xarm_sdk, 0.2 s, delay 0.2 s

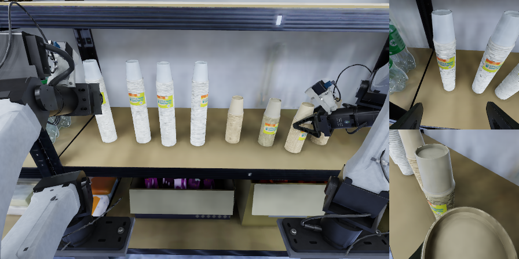R 313 -303 102, 58 68 -45, 77 -64 2, 52. L 213 300 221, 92 7 -39, 8 -100 0, 78. Camera -252 26 430, 84 0 -53, 1 -100 1
right.set_servo_cartesian([313.5, -303.4, 102.5, 176.9, -63.0, 52.9])
right.set_gripper_position(476)
left.set_servo_cartesian([212.9, 300.0, 220.6, 179.6, -67.2, 5.0])
left.set_gripper_position(717)

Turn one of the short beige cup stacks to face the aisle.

right.set_servo_cartesian([323.7, -310.6, 118.3, 178.5, -63.1, 43.4])
right.set_gripper_position(439)
left.set_servo_cartesian([212.9, 299.8, 220.5, 179.6, -67.2, 4.9])
left.set_gripper_position(722)
